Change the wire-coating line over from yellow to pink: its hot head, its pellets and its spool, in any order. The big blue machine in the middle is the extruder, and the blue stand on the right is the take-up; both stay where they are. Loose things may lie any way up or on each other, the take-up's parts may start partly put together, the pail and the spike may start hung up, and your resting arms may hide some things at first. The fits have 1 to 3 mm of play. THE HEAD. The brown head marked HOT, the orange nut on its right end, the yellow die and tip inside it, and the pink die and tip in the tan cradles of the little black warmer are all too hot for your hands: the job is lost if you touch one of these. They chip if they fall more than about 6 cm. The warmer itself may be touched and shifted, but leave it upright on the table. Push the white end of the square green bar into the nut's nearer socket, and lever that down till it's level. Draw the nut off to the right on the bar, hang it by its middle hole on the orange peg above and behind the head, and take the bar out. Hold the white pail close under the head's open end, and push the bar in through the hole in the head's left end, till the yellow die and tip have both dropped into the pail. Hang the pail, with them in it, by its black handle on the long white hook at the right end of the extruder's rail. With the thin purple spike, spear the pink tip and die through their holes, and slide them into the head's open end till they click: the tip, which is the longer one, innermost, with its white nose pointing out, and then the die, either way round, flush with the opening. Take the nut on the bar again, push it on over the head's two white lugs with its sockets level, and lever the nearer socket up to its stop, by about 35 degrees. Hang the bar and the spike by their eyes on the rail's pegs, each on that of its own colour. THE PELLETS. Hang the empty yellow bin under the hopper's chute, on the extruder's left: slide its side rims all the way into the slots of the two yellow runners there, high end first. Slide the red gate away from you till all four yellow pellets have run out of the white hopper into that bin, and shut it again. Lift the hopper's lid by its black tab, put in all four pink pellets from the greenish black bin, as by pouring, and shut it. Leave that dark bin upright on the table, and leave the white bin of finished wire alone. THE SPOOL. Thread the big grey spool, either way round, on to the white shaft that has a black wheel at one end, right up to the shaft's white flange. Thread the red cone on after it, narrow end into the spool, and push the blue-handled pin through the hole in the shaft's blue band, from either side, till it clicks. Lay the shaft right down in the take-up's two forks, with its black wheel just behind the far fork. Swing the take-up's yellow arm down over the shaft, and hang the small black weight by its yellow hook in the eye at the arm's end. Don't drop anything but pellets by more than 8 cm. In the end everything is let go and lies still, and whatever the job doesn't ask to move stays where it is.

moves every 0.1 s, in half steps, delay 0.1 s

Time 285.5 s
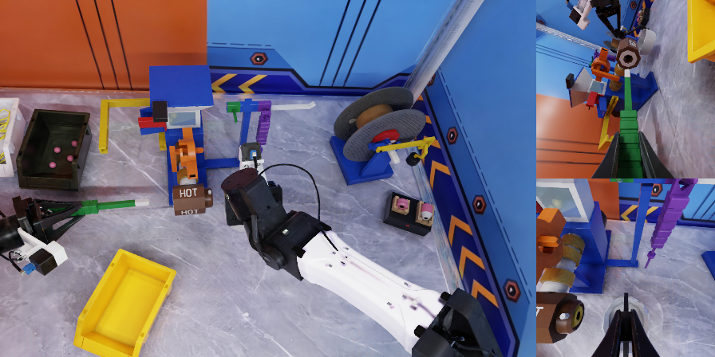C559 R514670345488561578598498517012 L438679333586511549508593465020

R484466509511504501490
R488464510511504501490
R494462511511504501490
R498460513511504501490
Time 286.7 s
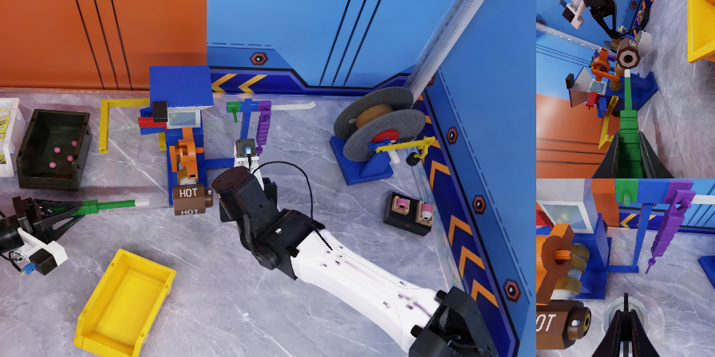C559 R512666347490558581599497515012 L438679333586511549508593465020

R498496501
R498496501
R497496500
R500496500
R498496501
R498496501
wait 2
R487502498500500506490
R476504494499500508490
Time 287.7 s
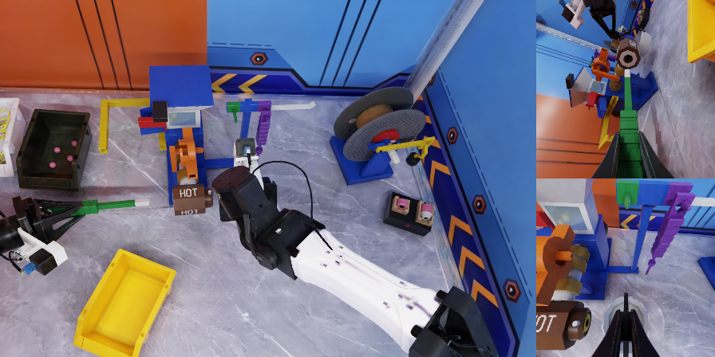C559 R512666347490557581599497515012 L438679333586511549508593465020

R476506494499502508490
R475508495498502507490
R479512500
R480516501
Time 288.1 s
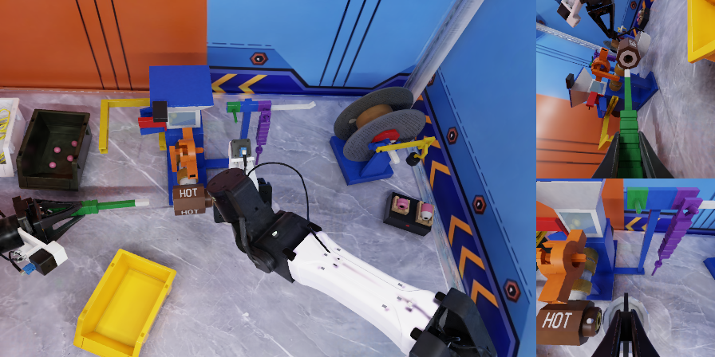C559 R509664346487556582599500516012 L438679333586511549508593465020

R477518498
R474518494
R469518492494500502490
R469518492494498505490
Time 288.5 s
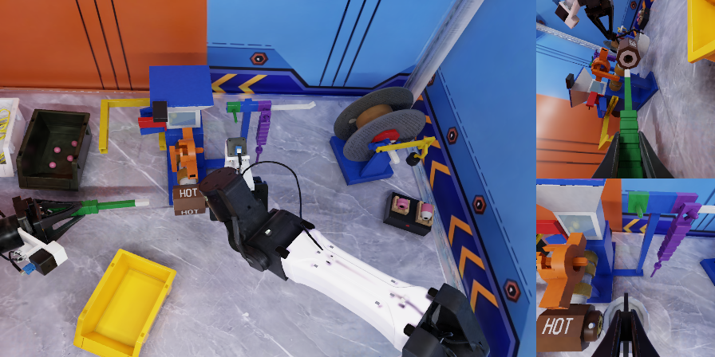C559 R508664346491555583599497513012 L438679333586511549508593465020

R471518494492496507490
R472520492494496508490
R472518492494496508490
R472520492494496508490
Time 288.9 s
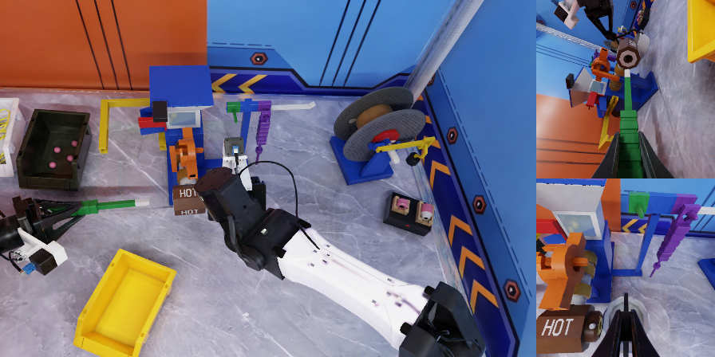C559 R508664346492555583599496512012 L438679333586511549508593465020

R472520492492496509490
R475516493494494508490
R475512493494494508490
R499504498
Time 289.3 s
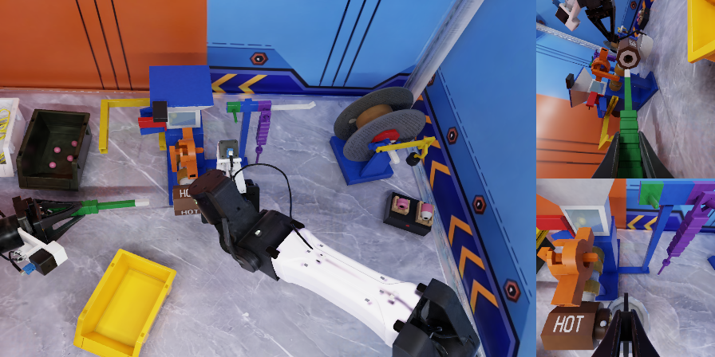C559 R502667344486557581599502516012 L438679333586511549508593465020

R518502508
R519502507502504493490
R519502507502504493490
R518502506502504493490
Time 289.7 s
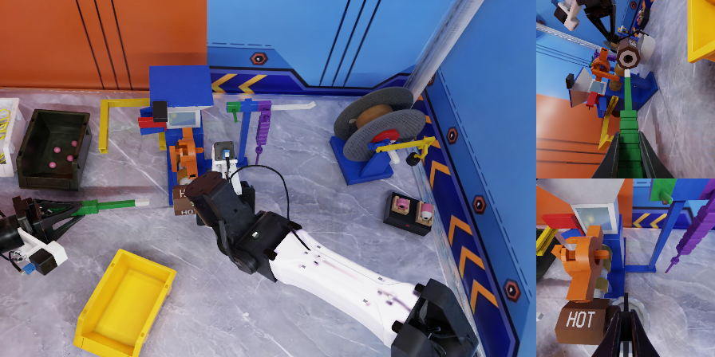C559 R502666344485557580599503516012 L438679333586511549508593465020

R514502504502502493490
R513502502500502494490
R508502501
R507502499
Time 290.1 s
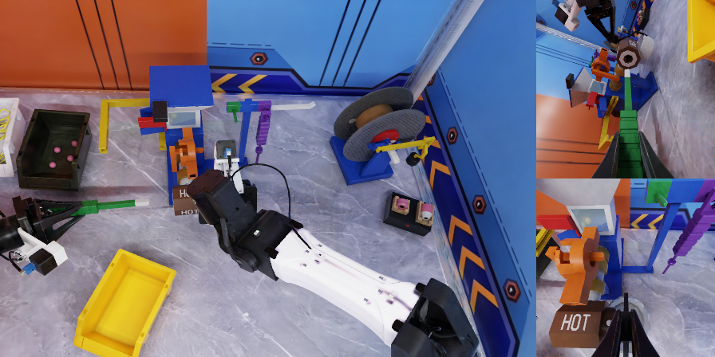C559 R503666345486557581599502515012 L438679333586511549508593465020

R506504498
R503504497
R503504497
R503504497
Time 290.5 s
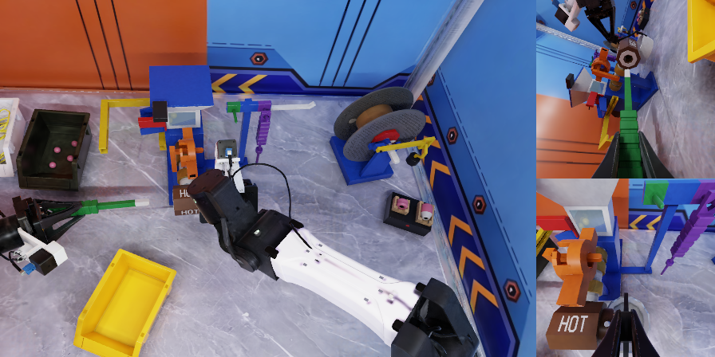C559 R503666345487557581599501515012 L438679333586511549508593465020

R503504497
hold
hold
hold
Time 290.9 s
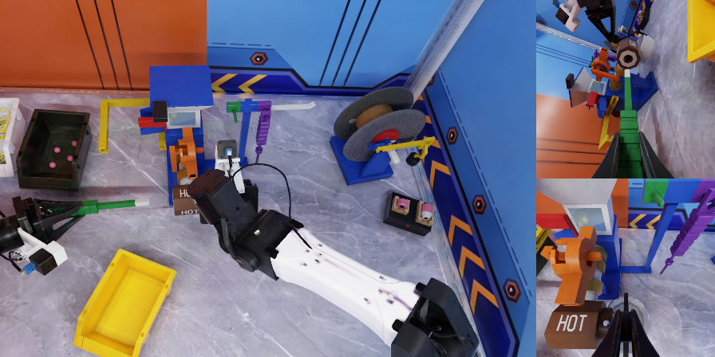C559 R503666345487557581599500515012 L438679333586511549508593465020

L513502500
L524502500
L527504501
L528508499496498498490
L521508503
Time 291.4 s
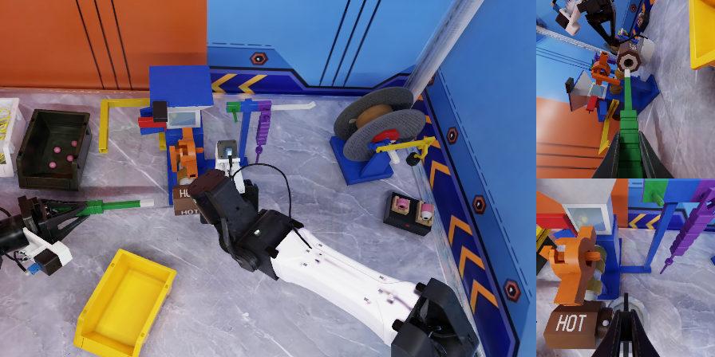C559 R504667345488558581599500515012 L442678332587511548508594465020

L511508504496494501490
L511508506
L511508506498496501490
L515504508
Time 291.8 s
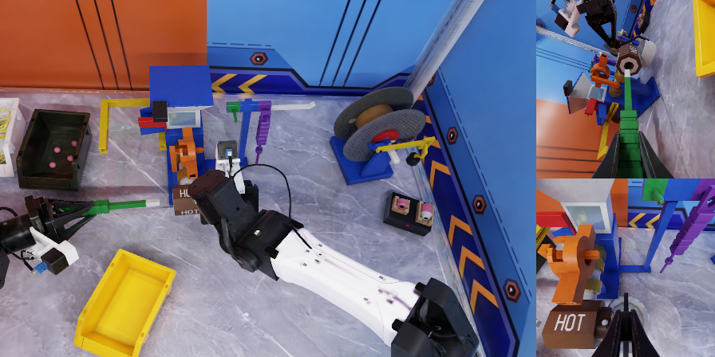C559 R504667345488558581599500515012 L444678333587511548508593465020

L514504507
L507508505
L501510504497494500490
L500512503496494501490
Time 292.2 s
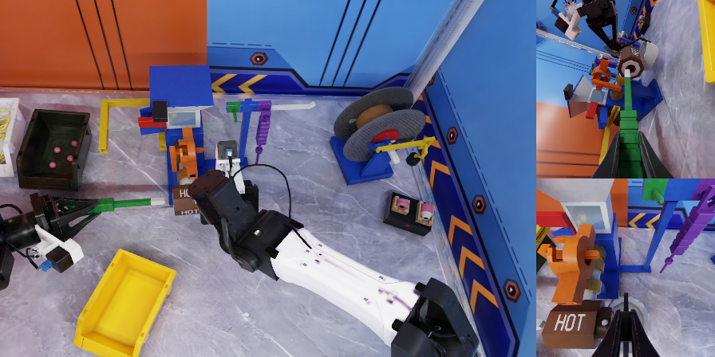C559 R504667345488558581599500515012 L446677334588510547507594466020

L500514503496494501490
L500514500496496501490
L500512500
L500508500
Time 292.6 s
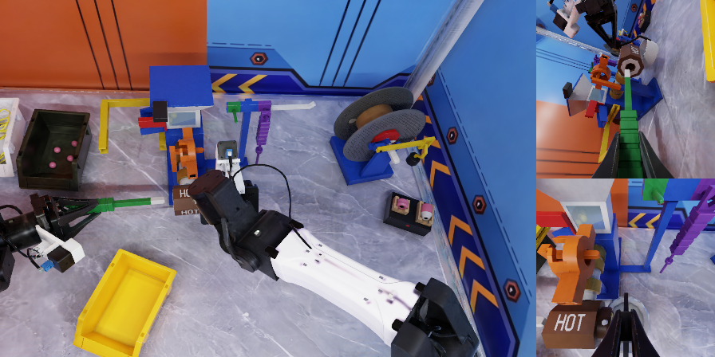C559 R504667345488558581599500515012 L446677334587511549508594465020

L501506502
L500506500
L500504500
L500504500
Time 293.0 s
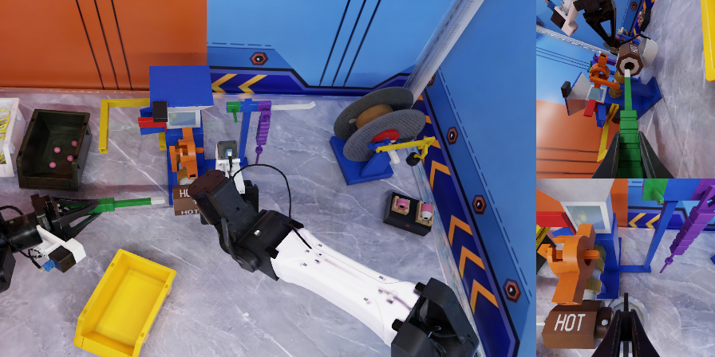C559 R504667345488558581599500515012 L446678334586511549508593465020

hold
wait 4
L505506496498500501490
L509512495497500503490
L509512495
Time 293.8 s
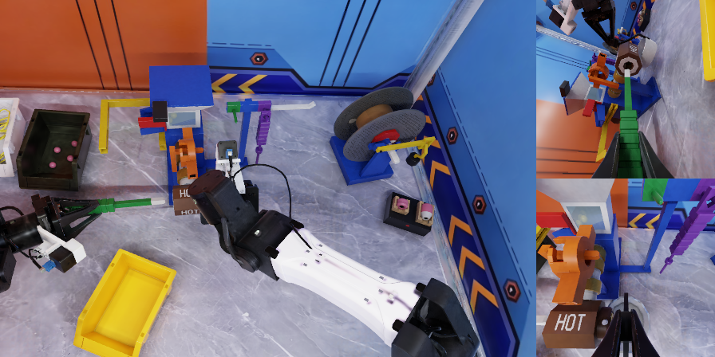C559 R504667345488558581599500515012 L446679334586512549507593464020

L510508496
L510504499498498504490
L513496502501496504490
L515486505504496505490
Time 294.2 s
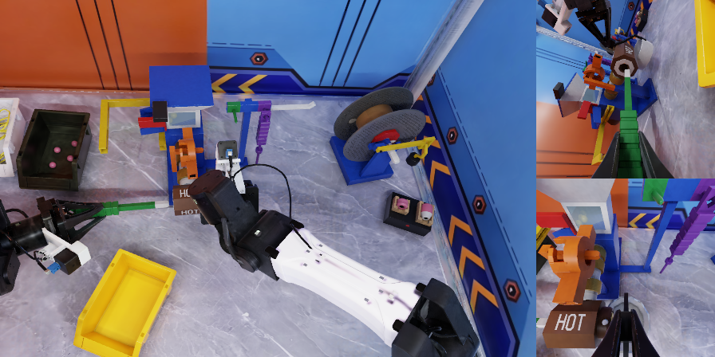C559 R504667345488558581599500515012 L448681333586514548506593463020

L510484505505496503490
L503480503507496502490
L497478503507498502490
L497476503507498502490
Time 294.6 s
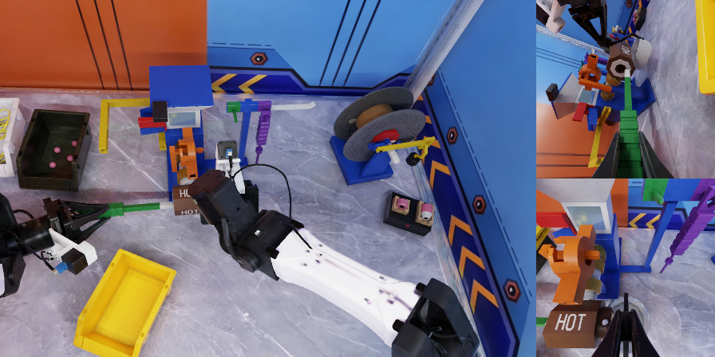C559 R504667345488558581599500515012 L449682333586515549506592462020

L497476503507498502490
L498476504507498502490
L498480501
L498490501
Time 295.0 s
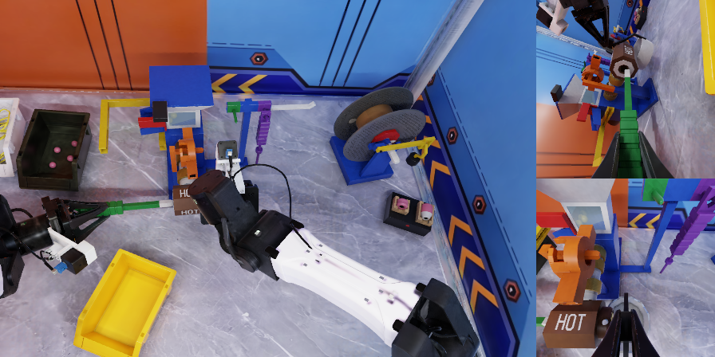C559 R504667345488558581599500515012 L449679334585514550505593465020

L498496501
hold
hold
hold
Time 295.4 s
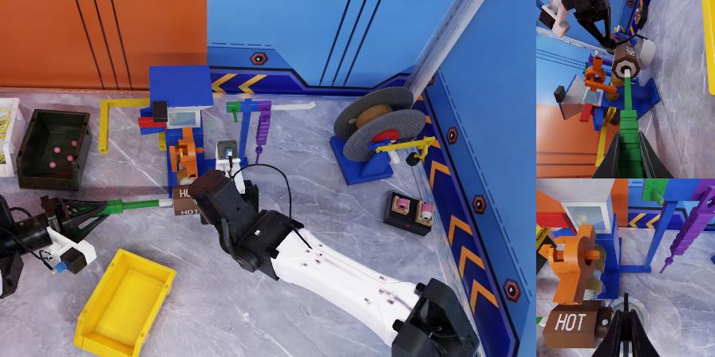C559 R504667345488558581599500515012 L449679334585514550505593465020

hold
L504498505500502497490
L510498505
L514496507
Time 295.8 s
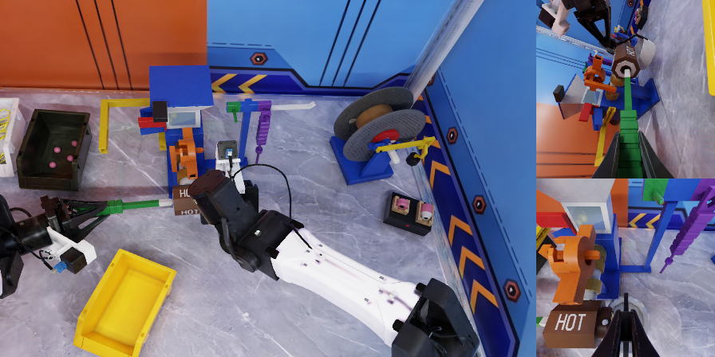C559 R504667345488558581599500515012 L449679334585514550506593464020

L519498507503504500490
L515500508
L515502508
L518502508
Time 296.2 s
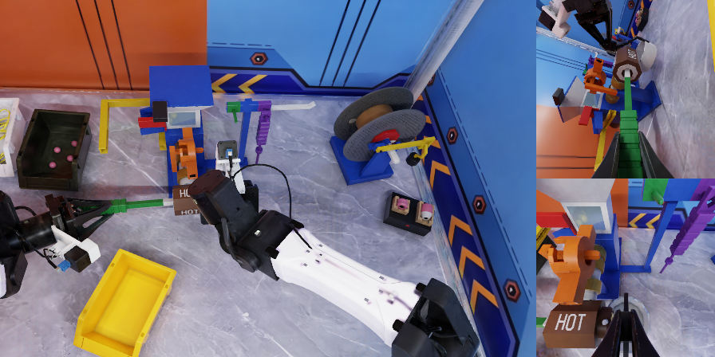C559 R504667345488558581599500515012 L452678334586514549505593464020

L518502508
L518502508
L519504507
L517504507
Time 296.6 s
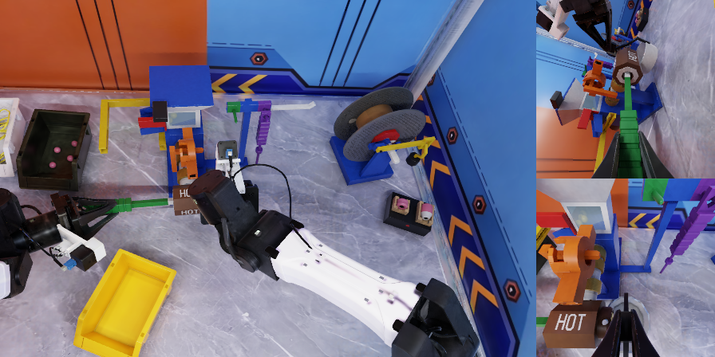C559 R504667345488558581599500515012 L454678335586515549505593464020

L518504506
L518506506
L518506506
L524506506
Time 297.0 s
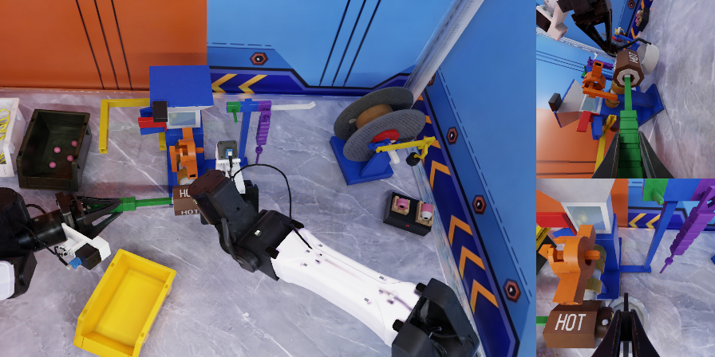C559 R504667345488558581599500515012 L456678335586515549505593463020

L528506505
L528506505
L525506505
L522506504
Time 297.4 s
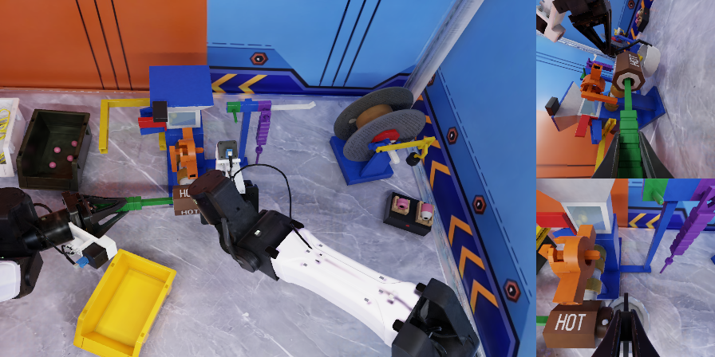C559 R504667345488558581599500515012 L459678335586515549505593463020

L521506506
L522506504
L525506505
L525506505
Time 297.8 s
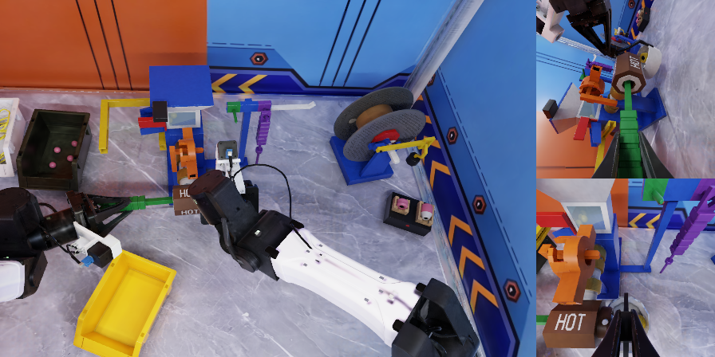C559 R504667345488558581599500515012 L461678336586515550505593463020

L525506505
L525506505
L525506505
L525506505
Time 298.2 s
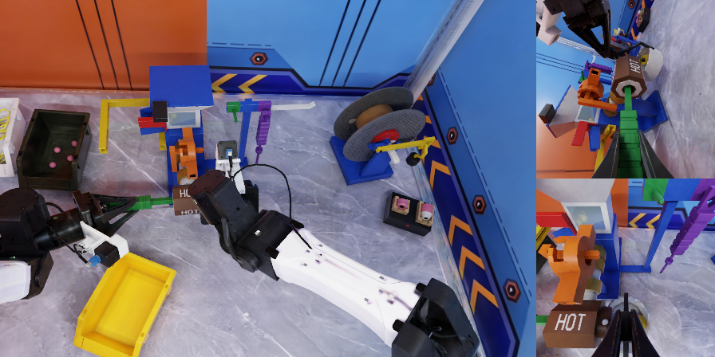C559 R504667345488558581599500515012 L464678336586515549505593463020

L524506506
L522506507
L522504507
L523504509
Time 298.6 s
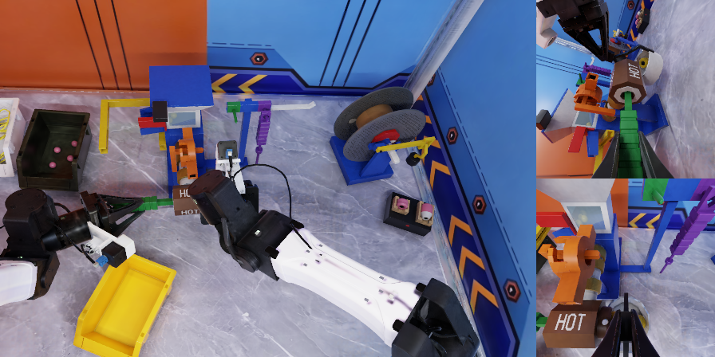C559 R504667345488558581599500515012 L466678336586515549505593463020

L522504507
L515504508
L508502506
L507502505
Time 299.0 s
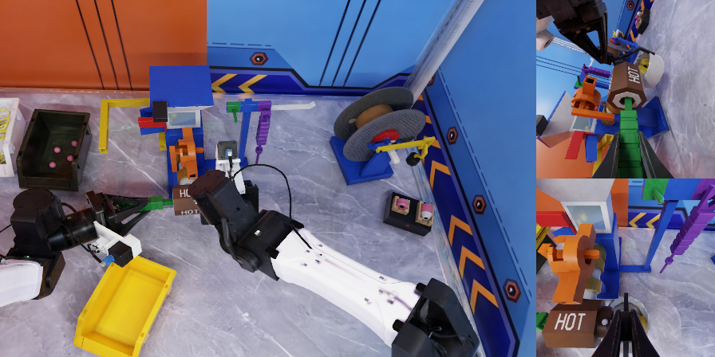C559 R504667345488558581599500515012 L468678336586515549505593463020

L505502506
L505502506
L504502505
hold
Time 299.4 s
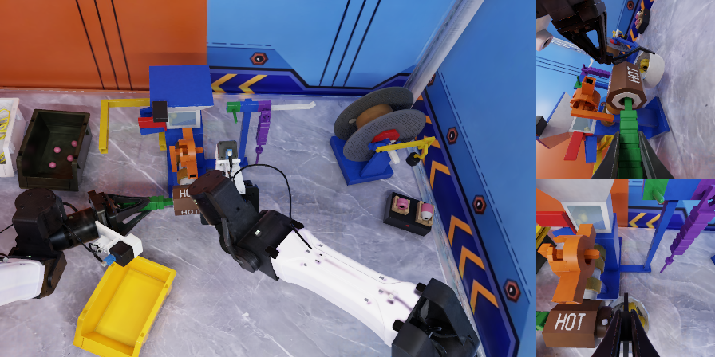C559 R504667345488558581599500515012 L469679337586515549505593464020

hold
hold
hold
L472500492
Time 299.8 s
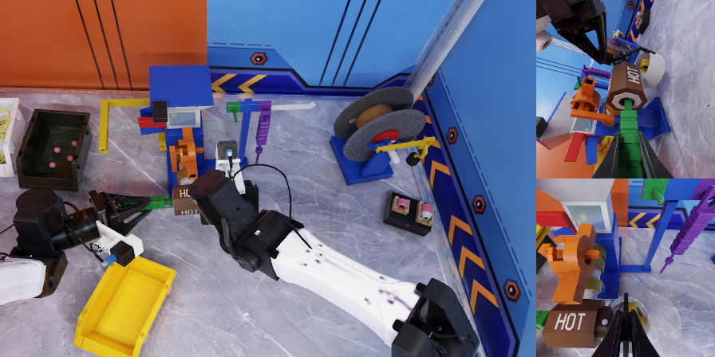C559 R504667345488558581599500515012 L469679337586514549505593464020

L442500484
L445500482
L441498474
L441494472
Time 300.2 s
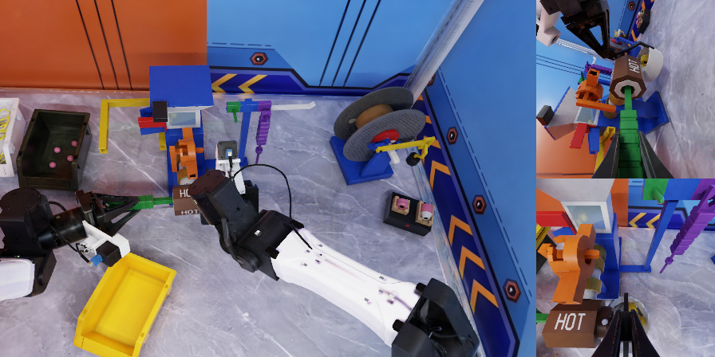C559 R504667345488558581599500515012 L462679337586513549505593465020

L430492474501502502490
L427492476
L450492482
L457492484
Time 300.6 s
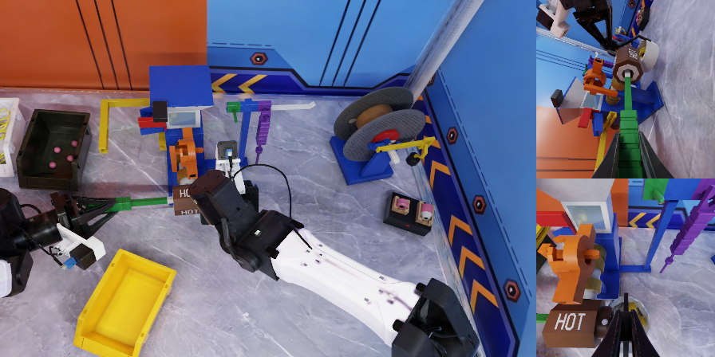C559 R504667345488558581599500515012 L451678335586513550506593465020

L463492485
L462494483
L474494483
L483494480499506498490
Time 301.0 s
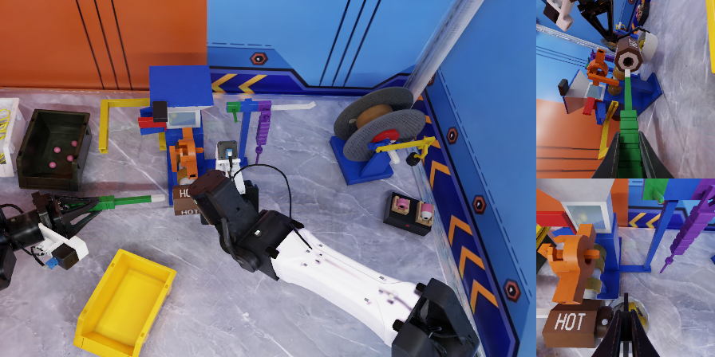C559 R504667345488558581599500515012 L444678336585514551505594466020

L484496479497506497490
L483496480497504497490
L481494482
L484494482497506497490
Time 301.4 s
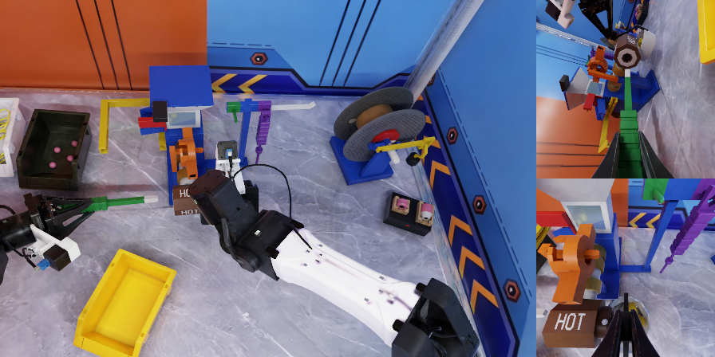C559 R504667345487558581599500515012 L441679335585514551505594466020

L484494482497506497490
L484494482497506497490
L493496480497506497490
L499496480496506495490
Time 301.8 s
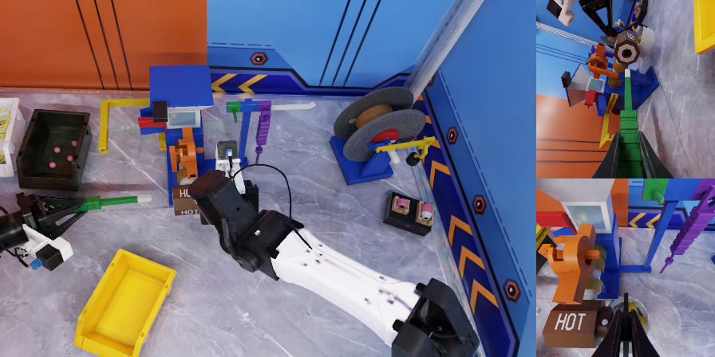C559 R504667345487558581599500515012 L438679335584515552504594466020

L504494480498506494490
L503492482498506494490
L503492482498506494490
L503492482498506494490
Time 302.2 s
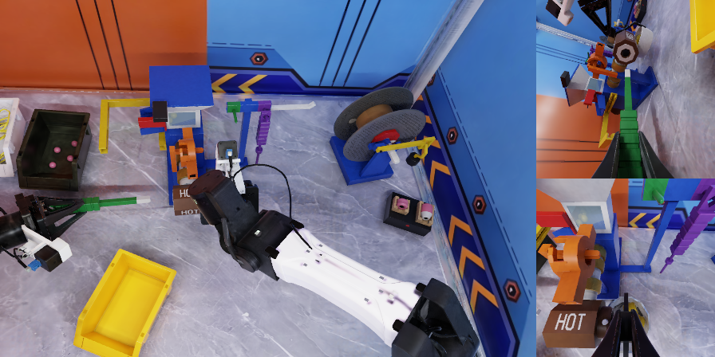C559 R504667345487558581599500515012 L438679334585515551505594466020

L503492485499506496490
L504492489
L502494493
L500498497
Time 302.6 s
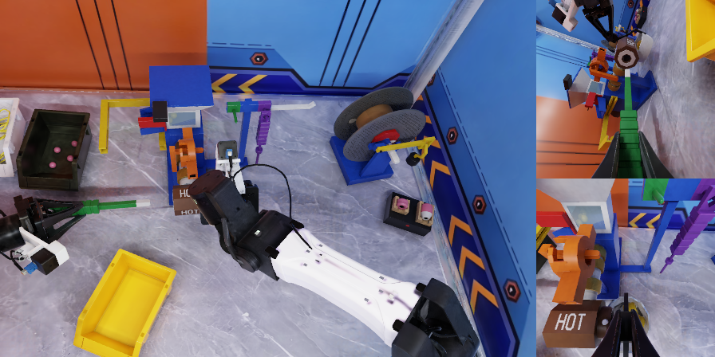C559 R504667345487558581599500515012 L439678333586513549505594465020

hold
hold
hold
hold
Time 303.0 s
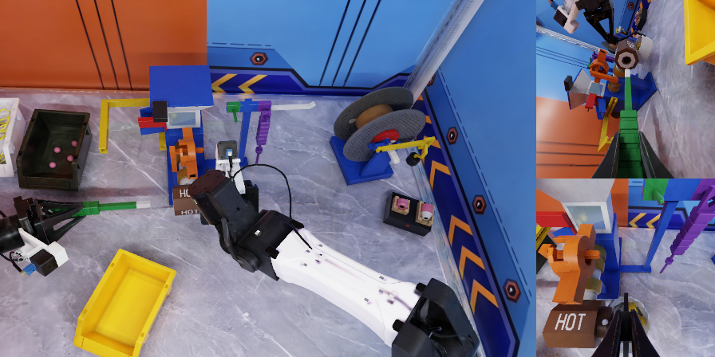C559 R504667345487558581599500515012 L439678332587513548506593465020

R528496505503500500490
R558494508504500502490
R556496507
R562496507
R556500507500494503490
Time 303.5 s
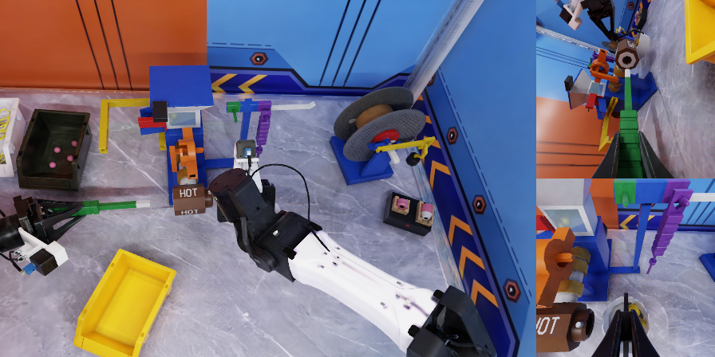C559 R514665347491556583599500511012 L439678332587513548505594465020

R563494509498498501490
R570478516497504500490
R558468518497506500490
R555466521494512500490
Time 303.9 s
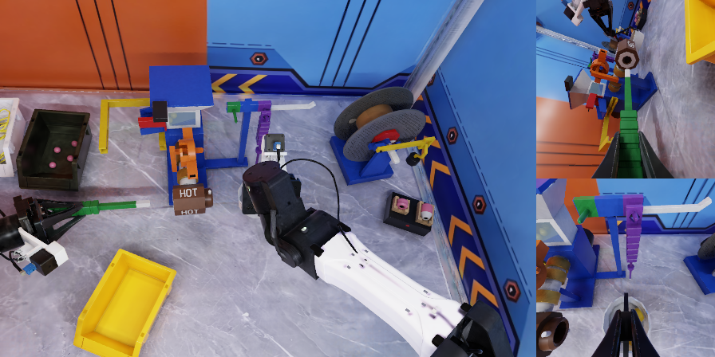C559 R526663350494555584600501506012 L439678332587513548505594465020

R555462529493520501490
R552456532494524502490
R557460535493528501490
R565476536489532496490
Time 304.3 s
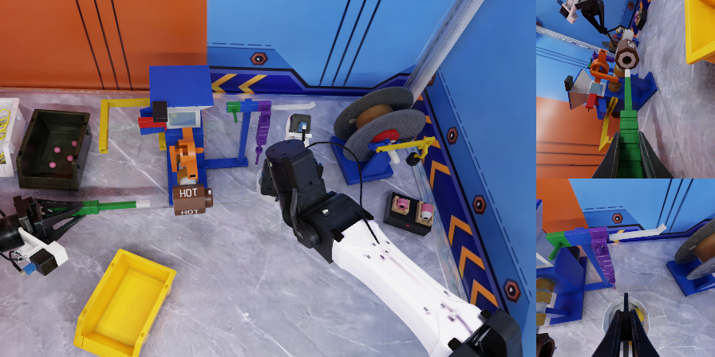C559 R534653356502553585600503495012 L439678332587513548505594465020

R562494531485528495490
R571486533485532495490
R578472535485536495490
R583456544488540495490
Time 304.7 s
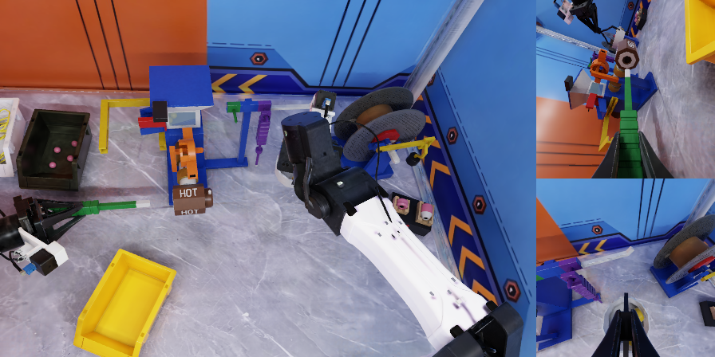C559 R545646363516556582598503479012 L439678332587513548505594465020

R585454546489540496490
R559486534486528496490
R534516521485516495490
R513536512482506494490
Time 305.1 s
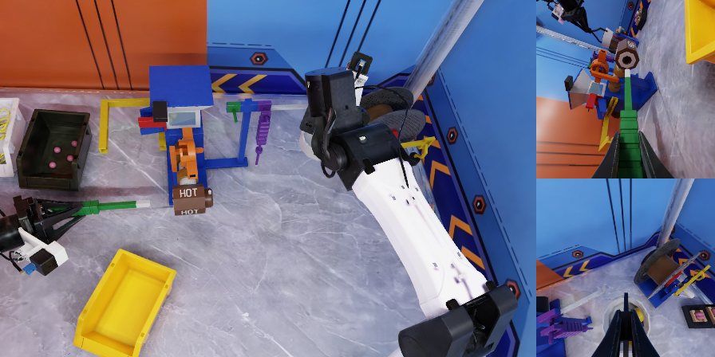C559 R555636371529554579593504463012 L439678332587513548505594465020

R503538513485502495490
R500526518489502496490
R501518520493502498490
R501516520493500498490
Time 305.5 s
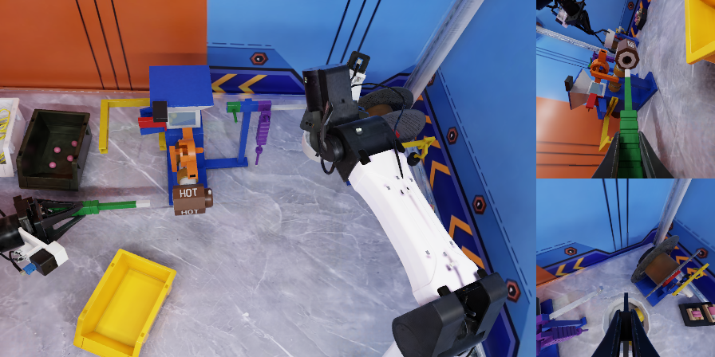C559 R555639373530557577593501463012 L439678333587513548505594465020

R502518514493500498490
R501518510493500498490
R498518507492500499490
R498518507493500498490
